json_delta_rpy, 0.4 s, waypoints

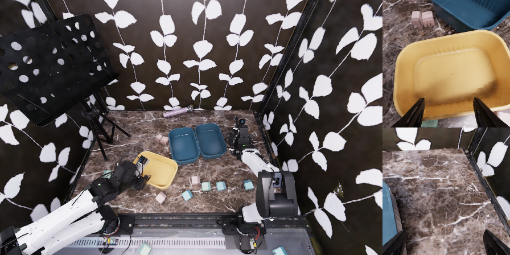R 417 -338 136, 76 -27 -59, -25 -96 12, 94. L 205 173 113, 63 -27 -73, -50 -86 -10, 65. Camera -125 -61 875, 64 0 -77, 0 -100 0

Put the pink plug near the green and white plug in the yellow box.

{"left": {"position": {"x": -96.9, "y": -57.3, "z": -4.1}, "rotation": {"roll": 1.8, "pitch": 11.2, "yaw": -7.2}, "grip": 0.68}}
